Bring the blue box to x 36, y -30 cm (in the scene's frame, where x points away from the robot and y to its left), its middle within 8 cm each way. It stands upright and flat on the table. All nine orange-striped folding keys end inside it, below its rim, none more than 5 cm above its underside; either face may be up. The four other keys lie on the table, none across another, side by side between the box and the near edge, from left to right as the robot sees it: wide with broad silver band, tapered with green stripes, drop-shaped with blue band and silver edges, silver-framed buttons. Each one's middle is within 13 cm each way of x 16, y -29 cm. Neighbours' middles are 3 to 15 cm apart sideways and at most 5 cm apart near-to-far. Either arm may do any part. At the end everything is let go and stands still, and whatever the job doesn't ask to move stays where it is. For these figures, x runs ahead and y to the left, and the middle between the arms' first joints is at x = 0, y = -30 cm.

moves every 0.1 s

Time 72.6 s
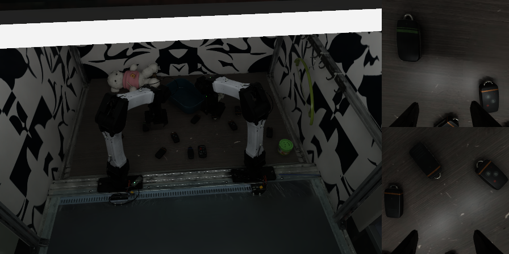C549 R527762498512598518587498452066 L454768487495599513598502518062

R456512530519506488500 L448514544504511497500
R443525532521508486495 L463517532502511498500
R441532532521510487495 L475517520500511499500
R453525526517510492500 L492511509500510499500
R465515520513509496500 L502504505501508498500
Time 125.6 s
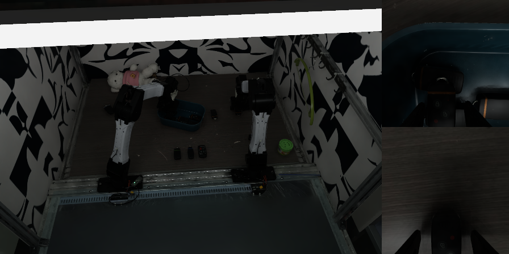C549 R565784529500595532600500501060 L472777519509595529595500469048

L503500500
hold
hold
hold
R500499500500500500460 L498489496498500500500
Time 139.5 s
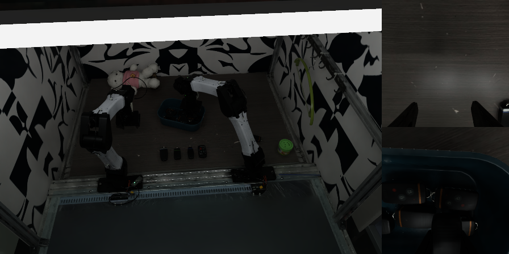C549 R500773508504599513596500473031 L426761478498598518600501507065

R501513506502503498490 L502499502
R501509506502503498490
R502509505502502498490
R503509505501502497490
R503510504501501497490
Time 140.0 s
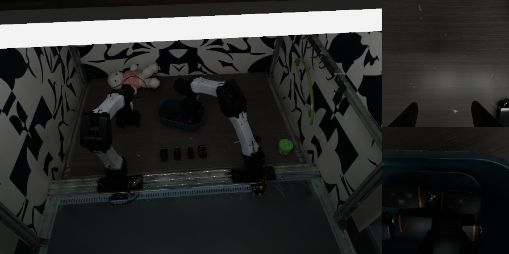C549 R500775508503599514596501472031 L426761478499598518600500507065

R504509504501501497525
R504508504501501497524
R504508503501501497522
R504508503501501497500
R504507503500501497500
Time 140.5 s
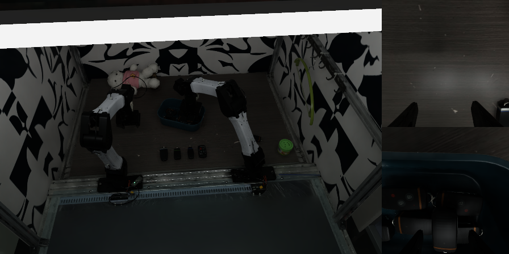C549 R500775509504599514596501472054 L426761478499598518600500507065

R504507502500501497500
R503505502
R502502502
hold
hold
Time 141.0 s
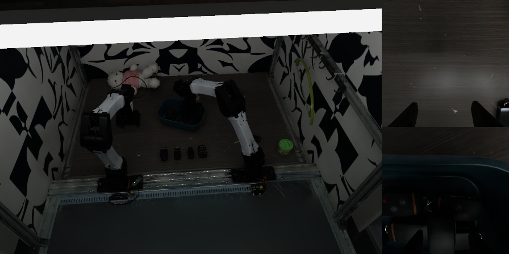C549 R501777509506599514596498471054 L426761478499598518600500507065

hold
hold
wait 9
R502490496499500499500
R505479493497500497500
R509458493498496499500
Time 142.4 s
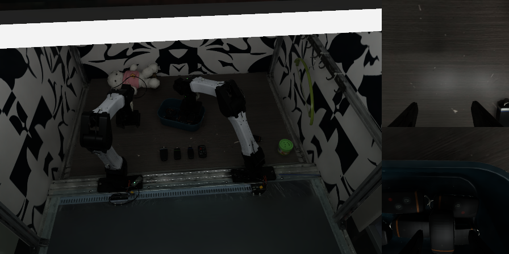C549 R501773509507599514596498471054 L426761478499598518600500507065

R514442492499492500500
R532444486501480502500
R546445481503469505500
R562460472503458505500
R567476469502450505500
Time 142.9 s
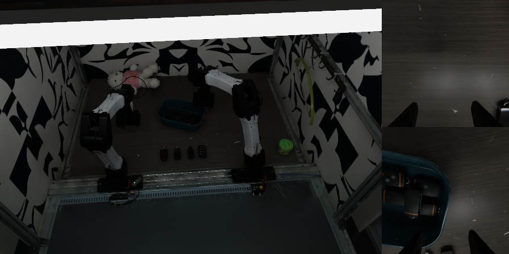C549 R519757504502599515600499495054 L426761478499598518600500507065

R567492467501445504500
R565498466501441504500
R563502469503440504505
R561505471506438505505
R562521472507437504500
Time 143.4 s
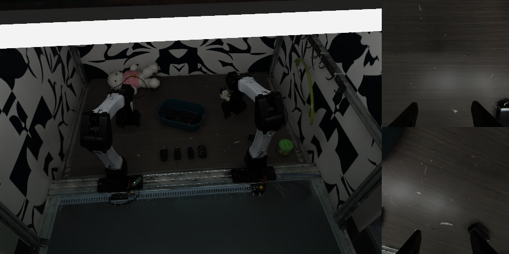C549 R552758491493599510587502549058 L426761478499598518600500507065

R564536472506436503500
R562542470505436503500
R561541469504436503500
R547527476505444504500
R533516481506452504500
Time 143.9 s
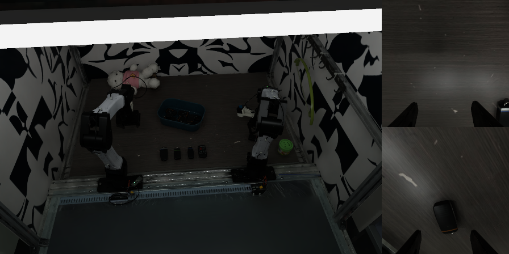C549 R580771480488599503549504587058 L426761478499598518600500507065

R512509489505464504500
R496505495504475504500
R488503496502484505500
R488503496501491505500
R488503496501494505500
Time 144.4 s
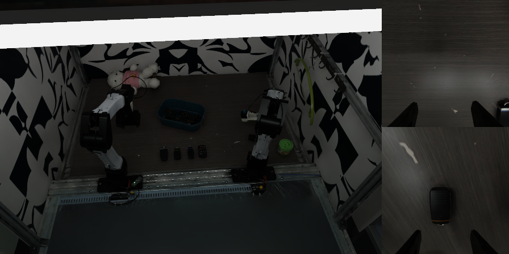C549 R584772480487599503529501596058 L426761478499598518600500507065

R488503496501495505500
R490502496501497504500
R493500498501498503500
R496499500
R499498501
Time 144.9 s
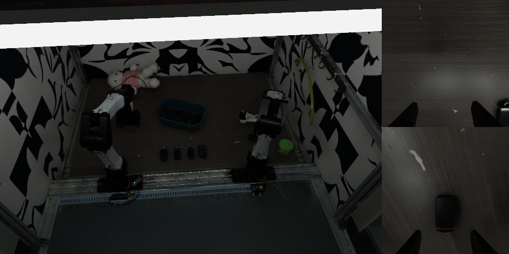C549 R581773479482598503525502597058 L426761478499598518600500507065

hold
hold
hold
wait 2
R500507502501502499500
R499513505502503499500
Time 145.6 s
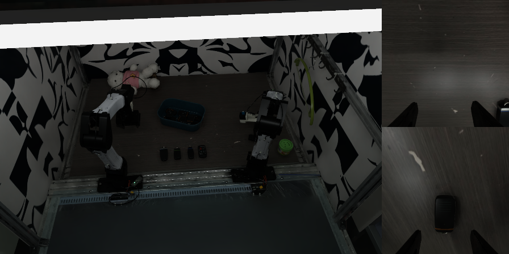C549 R581774479482598504525501597058 L426761478499598518600500507065

R499523506502503499500
R501528507502503499500
R501527503500503499500
R500523499498503500500
R500514500
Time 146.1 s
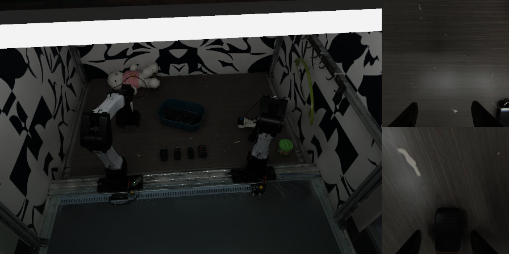C549 R580782478483598504526500596058 L426761478499598518600500507065

R501508502
R501505502
R501504500
R501504499
R500504499
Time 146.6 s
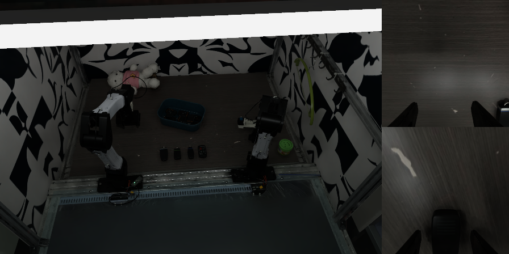C549 R580783478483598505527500596058 L426761478499598518600500507065

R500503499
R501502499
hold
hold
hold
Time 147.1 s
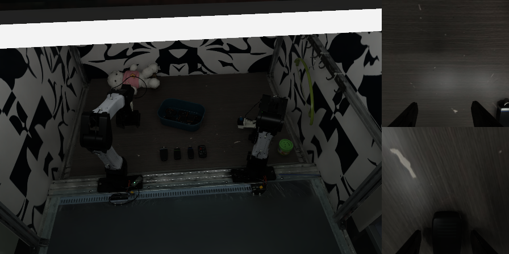C549 R580784478482598504528501596058 L426761478499598518600500507065

R501500500500500499460
R501500500500500499460
R501500500500500500460
R501500500500500500470
R499487494497500501470
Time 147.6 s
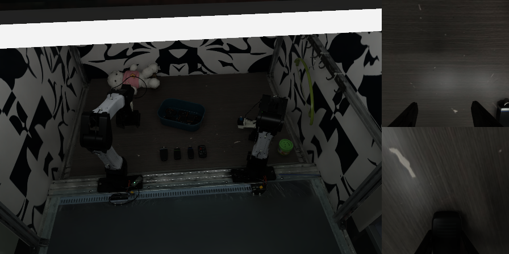C549 R580784478483598504528501596031 L426761478499598518600500507065

R497474488494499501470
R488451494496503501490
R481430505500506501490
R457436521504515501490
R438451529505523503490
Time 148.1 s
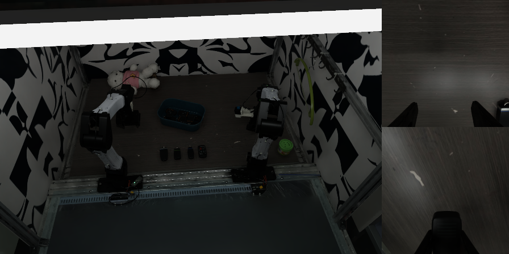C549 R572766483484598506532499595031 L426761478499598518600500507065

R422475532504532506490
R420486538505539507490
R421490543506544506490
R421490549508546505490
R421489549509546504490
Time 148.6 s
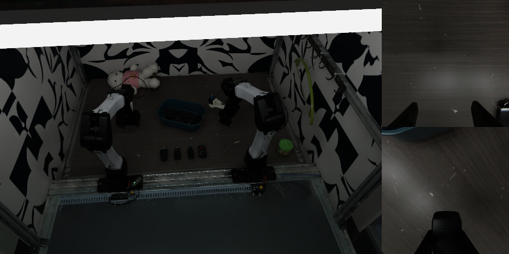C549 R538764491486598511561500579031 L426761478499598518600500507065

R421488548510547505490
R421488547510546504490
R422488545510545504490
R419489546511544505490
R419492544511542506490
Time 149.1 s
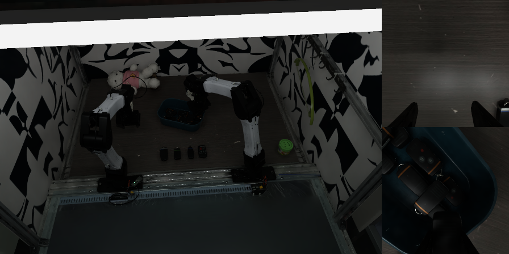C549 R503764506493597523590496544031 L426761478499598518600500507065

R431507538510536507490
R444522532508531507490
R471526520505522505490
R484522516505515504490
R494507512505509504490
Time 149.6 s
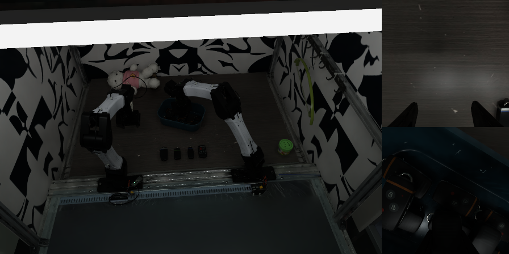C549 R487776512498596527599497517031 L426761478499598518600500507065

R496498511506505503490
R497499509505503502490
R497499509505502501490
R497498509505501501490
R497498508504501501490
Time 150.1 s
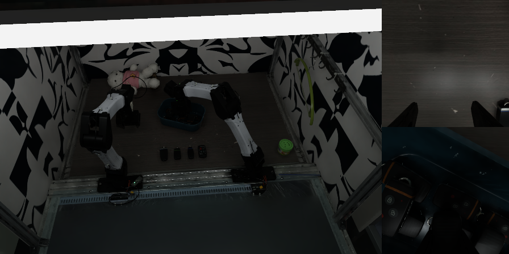C549 R486776512497596528599498514031 L426761478499598518600500507065

R498499508504501501519
R498498507504501501519
R498498507504501501517
R498498507504501501500
R498498506503501501500
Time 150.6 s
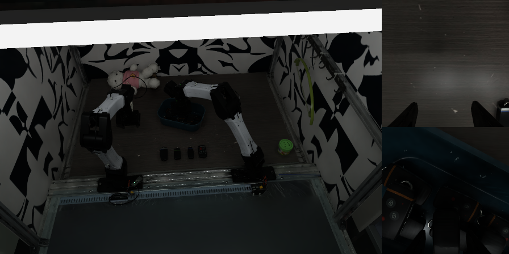C549 R486776513497595530599499514048 L426761478499598518600500507065

R499498505
R500499503
hold
hold
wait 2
R503490497499500498500
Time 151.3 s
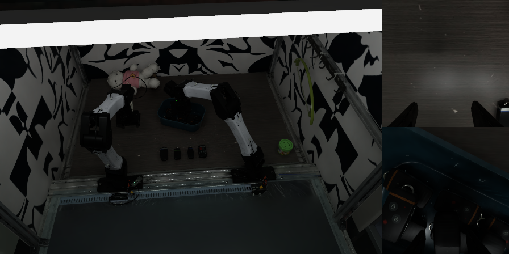C549 R486776514497595532599499514048 L426761478499598518600500507065

R506480494498500497500
R511457494
R514437495500500500500
R531438490502500503500
R547444483504499505500
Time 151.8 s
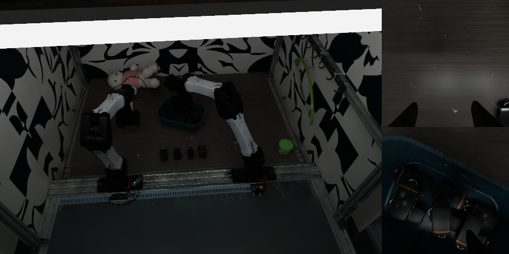C549 R488766513498595531599498513048 L426761478499598518600500507065

R568461476503499504500
R574476475502498504500
R573489473501497503500
R571494471500496503500
R569494470500495503500
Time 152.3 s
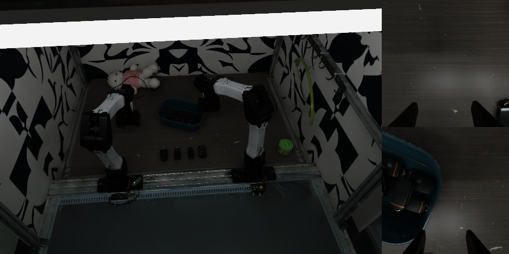C549 R524758500500595530600497509048 L426761478499598518600500507065

R569493470501494504500
R566493471501493504500
R563494472501493503500
R546495480501492502500
R532497485501492501500
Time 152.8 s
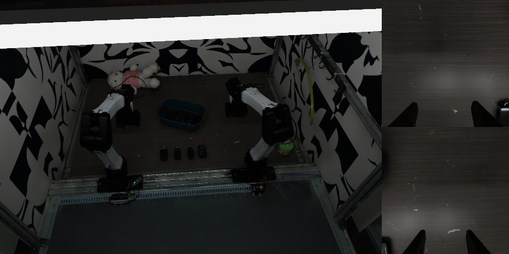C549 R553756491499594533600499506048 L426761478499598518600500507065

R512499490500491501500
R502500492499492501500
R497499494499494502500
R496498495499495502500
R497498495499496502500
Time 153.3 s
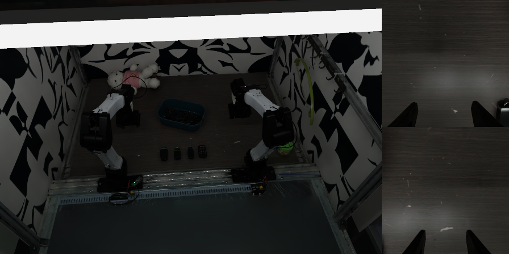C549 R555757490498595532599498511048 L426761478499598518600500507065

R497498495499497502500
R498498496500498502500
R499498497
hold
hold
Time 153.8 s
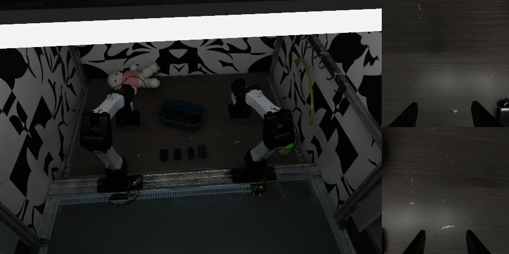C549 R554756489496594533599500514048 L426761478499598518600500507065

hold
hold
hold
hold
hold
